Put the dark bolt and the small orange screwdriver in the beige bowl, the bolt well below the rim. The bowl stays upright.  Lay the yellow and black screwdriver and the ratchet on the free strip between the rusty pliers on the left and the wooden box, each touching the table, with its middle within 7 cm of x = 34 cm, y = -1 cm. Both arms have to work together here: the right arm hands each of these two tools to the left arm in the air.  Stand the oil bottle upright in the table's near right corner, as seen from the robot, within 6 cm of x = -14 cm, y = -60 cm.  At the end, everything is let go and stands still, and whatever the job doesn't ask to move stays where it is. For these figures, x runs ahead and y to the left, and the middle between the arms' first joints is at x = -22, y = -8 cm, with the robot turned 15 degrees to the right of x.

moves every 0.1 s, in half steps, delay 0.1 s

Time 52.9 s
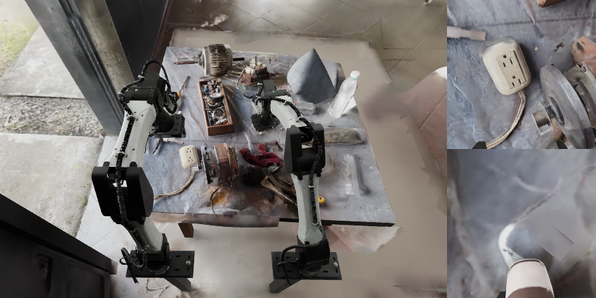C556 R538720420489596526594502533026 L462679380523594525597480485046

R498498499500500500493
R498498499500500500493
hold
R498496501
R497496503
R499496504
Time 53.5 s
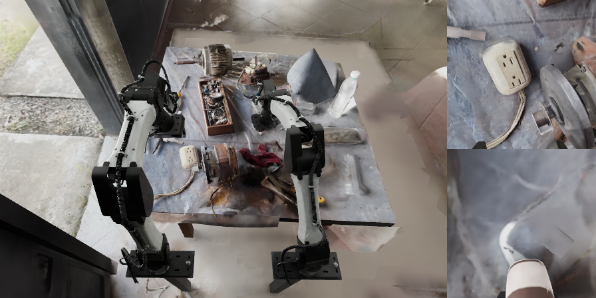C556 R537720420489596525595502533026 L462679380523594525597480485046

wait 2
R501504498
R502504499
R502504499
R501504498
R501504498
R501504498
R501486496 L516490479500498492500
R504468495 L532478459500496485500
R504456495 L548466438500494477505
R503446497 L558454425500490471505
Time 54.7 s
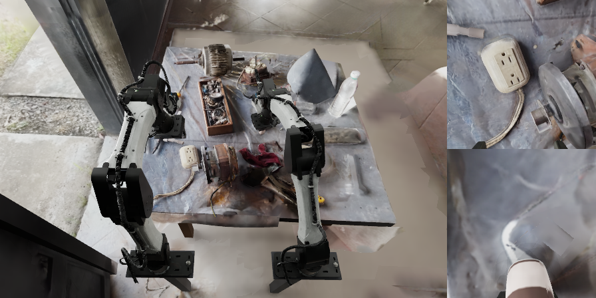C556 R537718420489596525594502533026 L463678378524594525597479486047

R505444495 L566448418499490466500
R506456493 L552466438497492472500
R511446491 L551474433493492471500
R513434489 L555476428489492470500
R518418488 L564468418491492466500
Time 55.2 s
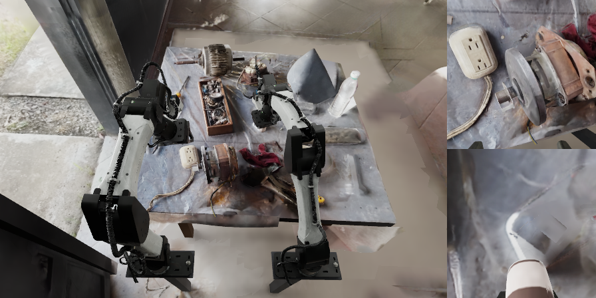C556 R538713418490597522594502533026 L472670367536588529593465489050

R513422491508496502490 L551468433493492473500
R528412481508496502490 L550468431493492471506
R541398470508496502490 L553472427489490470506
R552380462510496503490 L560470417488490468500
R542392468510496503490 L547474436491492473500
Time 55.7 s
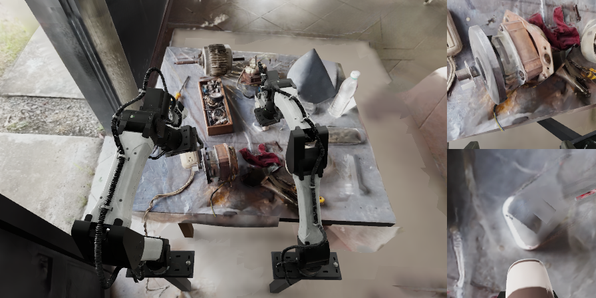C556 R541707416491597522594502533026 L480664357546583531588454492056

R545414456508494502490 L546472438493492473500
R551440441503492503490 L548474437491492471500
R563448430503492503490 L559468429492492467500
R548446453509494505490 L545470448495492472500
R545442463515492506490 L538470459497492474506
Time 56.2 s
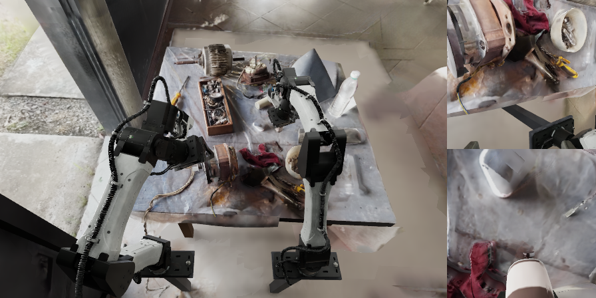C556 R554698405492598519595501532026 L489657344557576531581441496056

R543448464517490507490 L534476466496490476506
R553456450514490508490 L540478461496492476500
R542456466515492506490 L529480469497494481500
R544454467517492507490 L516486486499494487500
R543458464517490507490 L509496498498494491500
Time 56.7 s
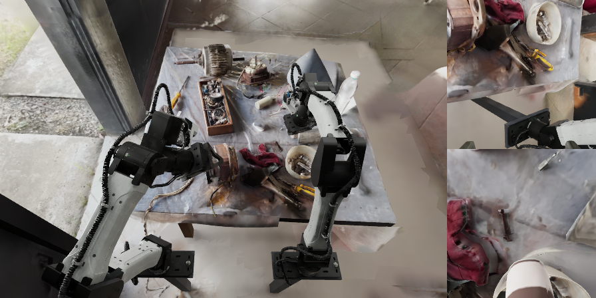C556 R565696397492598520595501532026 L494653338563570532574433499061

R552464448515488506490 L508500502500496494500
R541462464515490506490 L506500500
R541462464517490505490 L506500500
R540464461515488506490 L504498499
R548470447513488506490 L502496499
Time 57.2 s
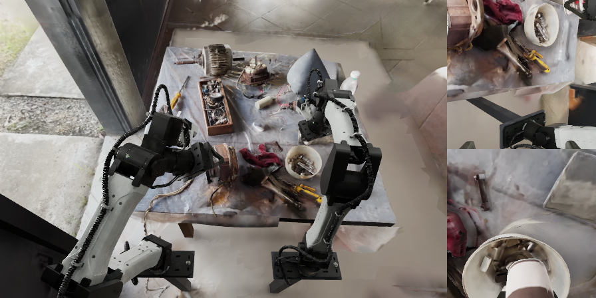C556 R574695389491598520594502533026 L495654338564570532573432501061

R540468461515490506490
R539468457514490504490
R537470454513488506490
R546472444513488506490
R537472456513490506490
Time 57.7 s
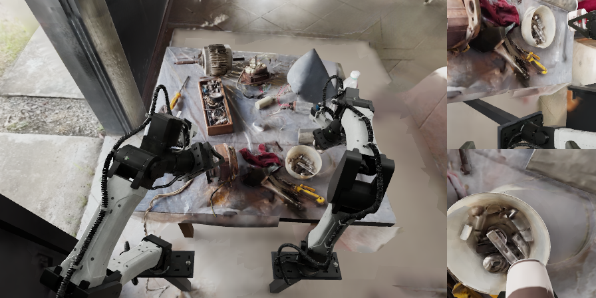C556 R585694380490597520594503534026 L495653338565568534573431501061

R535472454512488503490
R535474449511486505490
R542476439511486505490
R531476448511490505490
R527476445509488505490
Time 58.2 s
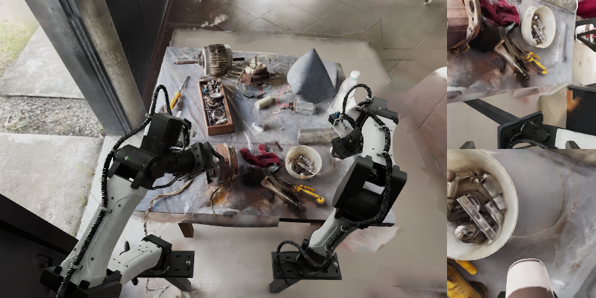C556 R600693370491597523594501534026 L495653338565568534573431501061

R525476445509486506490
R534478435509486506490
R525480445509490506490
R523480446509488505490
R521480446509486506490
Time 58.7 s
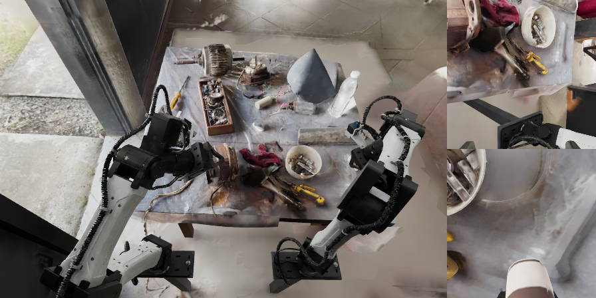C556 R611693361490597523594501535026 L495653338565568534573431501061

R531480438509486506490
R522480448509490506490
R521490452509488505490
R522500456509486505490
R533510449509486506490
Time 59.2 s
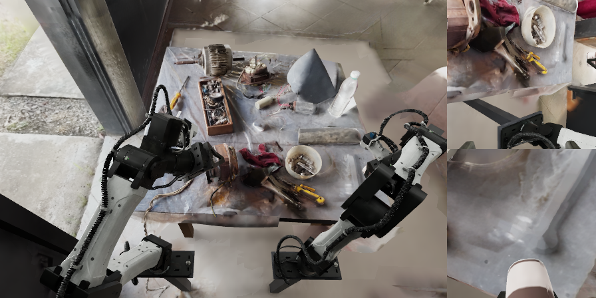C556 R620693351490597523593500538026 L495653338565568534573431501061

R521510460506490508490
R510534470506490510490
R501554480508488508490
R500558484508490508490
R503570490509492505490
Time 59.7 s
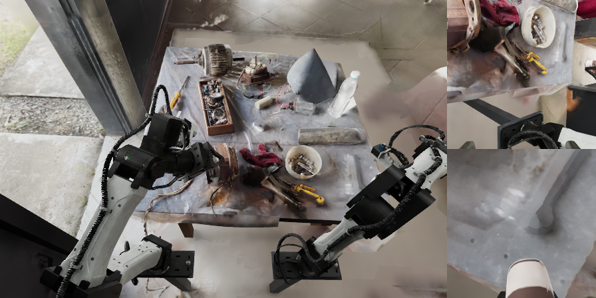C556 R626701343487597521592504539026 L495653338565568534573431501061

R503568503512494501490
R495568509512494501490
R499544512512496501490
R501534513512496501490
R499530512513496499490
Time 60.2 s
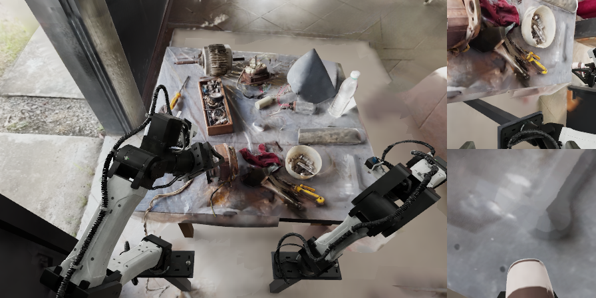C556 R627712342486597521591504540026 L495653338565568534573431501061

R492534508512496503490
R488534505509498505490
R492522508509498505490
R492516508512498503490
R490514506511498505490
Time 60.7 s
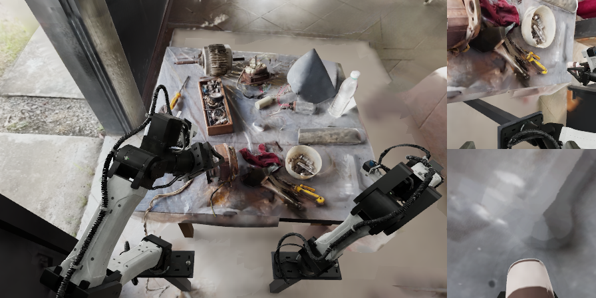C556 R628718342488597522591502541026 L495653338565568534573431501061

R486514505509498505490
R486516505509498506490
R487518503509498506490
R487518503509498506490
R487512503509498506490
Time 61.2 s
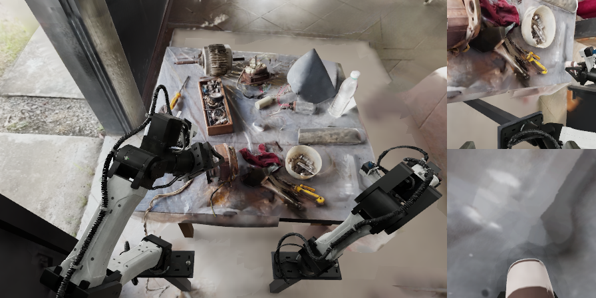C556 R628721342488597522591502541026 L495653338565568534573431501061

R486504505509498506490
R486500505509498506490
R485500502509498506490
R485500502509498506490
R487500503507498506490
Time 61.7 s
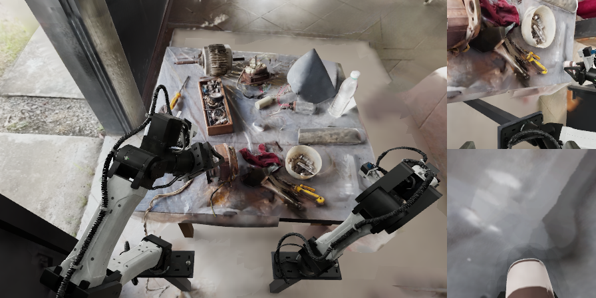C556 R627722343487596523591502541026 L495653338565568534573431501061

R493496502505498504490
R497496503
R498496499
hold
hold
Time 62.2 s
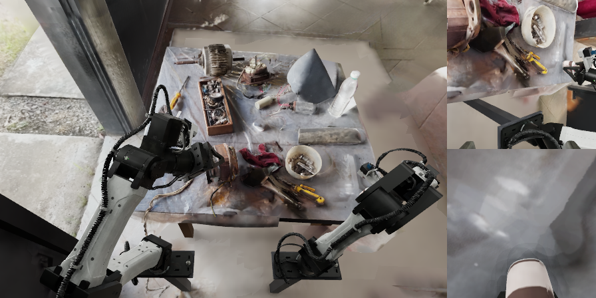C556 R626722343485595526591503542026 L495653338565568534573431500061

hold
hold
R500498500501500498526
R500496500501500498526
R500496500501500498517
R502496501
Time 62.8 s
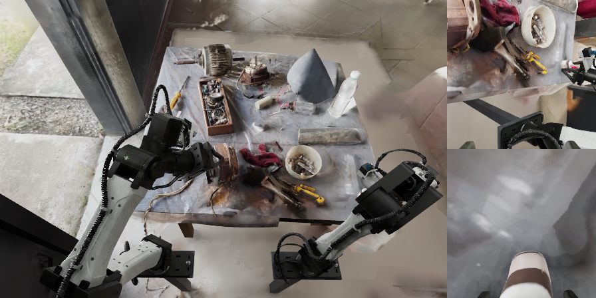C556 R626723343484595526591504542050 L495653338565568534573431500061

R502496501
R502496501
R505468497
R508444494
R510404486
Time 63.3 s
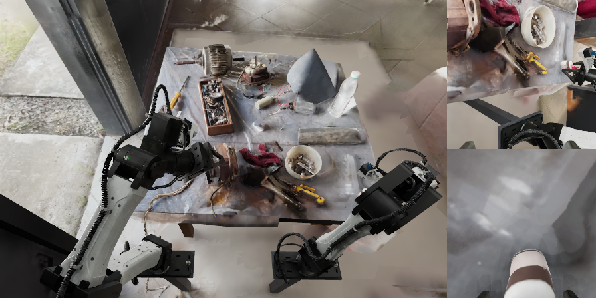C556 R626720342486595526591502542050 L495653338565568534573431500061

R512372480
R489362478496496501500
R461368477493492504500
R422414483486484505500
R401454490482478504500
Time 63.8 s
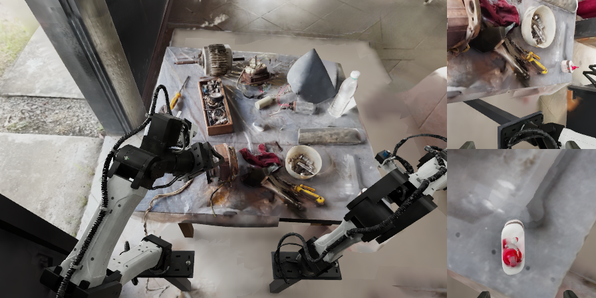C556 R627696341491595530590495542050 L495653338565568534573431500061

R393484498478472498500
R395502496476472496495
R405508493477476494495
R411508492477480492500
R441506490481490493500
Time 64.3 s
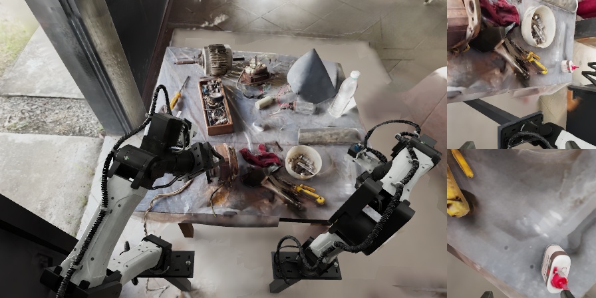C556 R608692344489597522579495561046 L495653338565568534573431500061

R442506492482490491500
R437508495480490488500
R424508498479486486500
R443504497482490489500
R448504492483494487494
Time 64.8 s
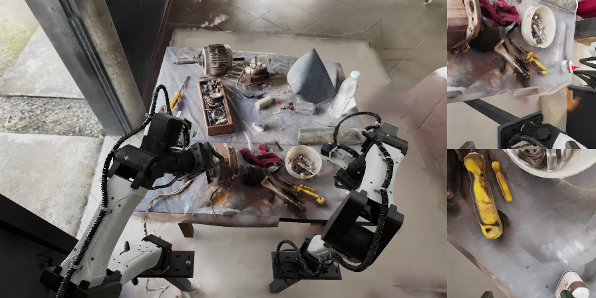C556 R592692346492598515568494573046 L495653338565568534573431500061

R451506491483494487494
R442508492483492487500
R448506492485492488500
R472506488485500488500
R482504489487502488500
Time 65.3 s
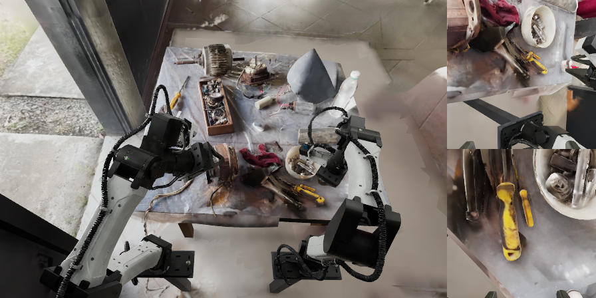C556 R580692348495599511560495580041 L495653338565568534573431500061

R486504490487502488500
R486504492488500491500
R488504492488500491500
R489504493488500491500
R491502494489500489500
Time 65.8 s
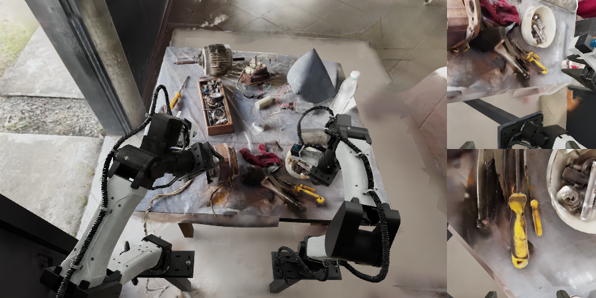C556 R575693348497600508557495582041 L495653338565569533573431500061

R491502495491500489500
R495502496491500489500
R501502496490502491500
R505502495492504492500
R509502496492504492500
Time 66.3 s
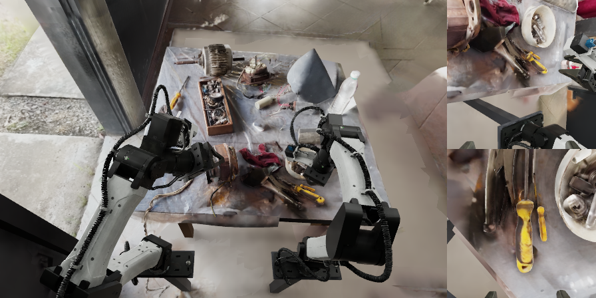C556 R572693348498600507555496583041 L495653338565569533573431500061

R509502498492504492500
R509502498492504492500
R509502498492504492500
R506502500493502494500
R506500502495502495500
